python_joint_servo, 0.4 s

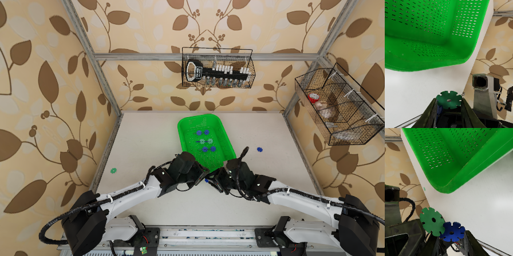R joints 51 71 38 -6 -11 88, 204 -9 139, 34 71 -61, -36 -50 -79, 31. L joints -48 73 43 -8 11 -84, 228 7 152, 37 -70 -61, 33 -51 79, 31. Camera -114 63 882, 64 0 -77, 0 -100 0
right.servo_j([0.886, 1.231, 0.670, -0.109, -0.185, 1.531])
right.gripper.move(0.031)
left.servo_j([-0.834, 1.279, 0.753, -0.139, 0.197, -1.467])
left.gripper.move(0.031)

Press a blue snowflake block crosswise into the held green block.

right.servo_j([0.907, 1.232, 0.641, -0.063, -0.168, 1.550])
right.gripper.move(0.020)
left.servo_j([-0.825, 1.287, 0.764, -0.163, 0.221, -1.462])
left.gripper.move(0.020)
